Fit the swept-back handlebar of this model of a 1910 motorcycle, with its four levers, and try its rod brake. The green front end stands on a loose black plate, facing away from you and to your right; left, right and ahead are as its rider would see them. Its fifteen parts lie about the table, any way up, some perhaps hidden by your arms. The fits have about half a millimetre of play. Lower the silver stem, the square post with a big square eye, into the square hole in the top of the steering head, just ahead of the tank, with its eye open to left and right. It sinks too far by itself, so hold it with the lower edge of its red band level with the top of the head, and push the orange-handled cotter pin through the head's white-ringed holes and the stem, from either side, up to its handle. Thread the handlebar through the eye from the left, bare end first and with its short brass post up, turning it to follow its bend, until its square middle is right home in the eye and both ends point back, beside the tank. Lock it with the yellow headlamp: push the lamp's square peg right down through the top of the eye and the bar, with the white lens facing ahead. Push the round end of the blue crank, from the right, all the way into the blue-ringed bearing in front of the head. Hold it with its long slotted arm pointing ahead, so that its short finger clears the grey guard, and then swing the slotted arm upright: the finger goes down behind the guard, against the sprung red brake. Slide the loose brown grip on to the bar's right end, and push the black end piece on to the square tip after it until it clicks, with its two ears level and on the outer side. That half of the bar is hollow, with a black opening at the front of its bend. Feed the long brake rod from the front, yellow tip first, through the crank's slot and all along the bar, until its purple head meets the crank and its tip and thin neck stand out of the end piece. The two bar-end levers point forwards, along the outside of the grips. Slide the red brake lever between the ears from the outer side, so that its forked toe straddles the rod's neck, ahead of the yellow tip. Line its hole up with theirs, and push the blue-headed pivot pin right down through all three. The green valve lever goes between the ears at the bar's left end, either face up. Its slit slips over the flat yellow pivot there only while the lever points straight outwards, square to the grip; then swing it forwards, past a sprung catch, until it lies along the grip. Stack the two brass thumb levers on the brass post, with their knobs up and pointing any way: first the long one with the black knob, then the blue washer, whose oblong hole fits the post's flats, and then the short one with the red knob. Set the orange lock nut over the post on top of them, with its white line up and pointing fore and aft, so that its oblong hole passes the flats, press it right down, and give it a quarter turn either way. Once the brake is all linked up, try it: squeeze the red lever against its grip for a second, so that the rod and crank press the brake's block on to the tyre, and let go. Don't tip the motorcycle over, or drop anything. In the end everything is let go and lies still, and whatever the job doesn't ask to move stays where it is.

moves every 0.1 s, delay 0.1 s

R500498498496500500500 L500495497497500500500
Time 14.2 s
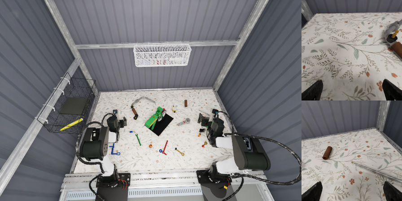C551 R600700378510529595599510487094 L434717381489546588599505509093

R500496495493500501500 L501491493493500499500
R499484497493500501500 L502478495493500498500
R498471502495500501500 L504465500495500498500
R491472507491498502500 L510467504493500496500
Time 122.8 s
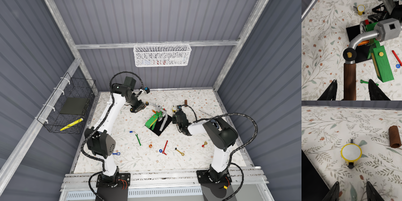C551 R548718391495552585600498507042 L483668371543585529556501417049

R499500510502503501500
R499499507502503500500
R499496506502502500500
R499496505502502500500
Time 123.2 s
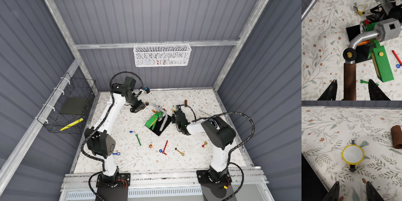C551 R547719392495552585600499506042 L483668371543585529556501417049

R500497505502502500500
R499497504
R500498503
R501499502
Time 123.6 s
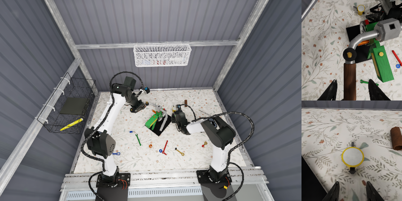C551 R548718393496551586600499505042 L483668371543585529556501417049

hold
hold
hold
hold
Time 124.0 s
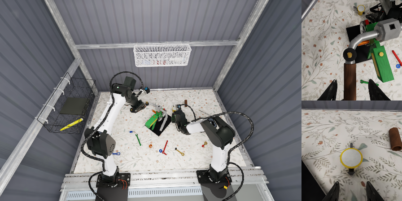C551 R548718393497551586600499504042 L483668371543585529556501417049

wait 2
R498502506501500500500
R497503511502499501500
R497507515
R497508514
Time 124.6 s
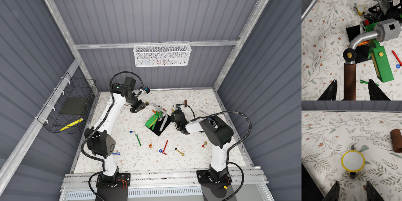C551 R547719396497549587600499504042 L484668371543585529556501417049

R499505511
R499503510
R499503509
R498504509
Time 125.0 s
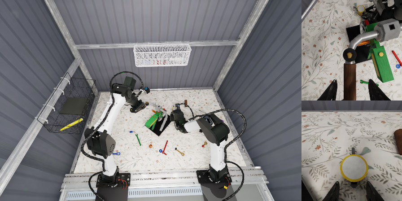C551 R546721399497548587600500503042 L484668371543585529556501417049

R499505508
R500506507
R499504506
R499503505
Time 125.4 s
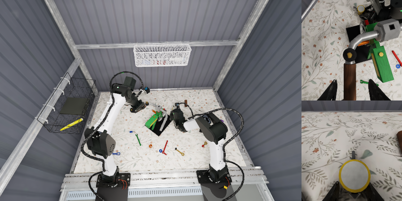C551 R546722402498548587600500503042 L484668371543585529556501417049

R499503505
R499502504
R500503502
R500502500
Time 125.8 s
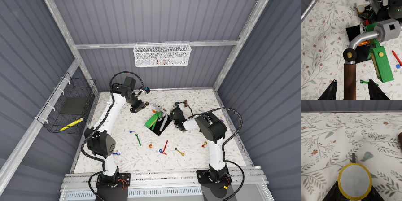C551 R546723403497548588600500503042 L484668371543585529556501417049

R499502500
R499502500
R499502500
hold
hold
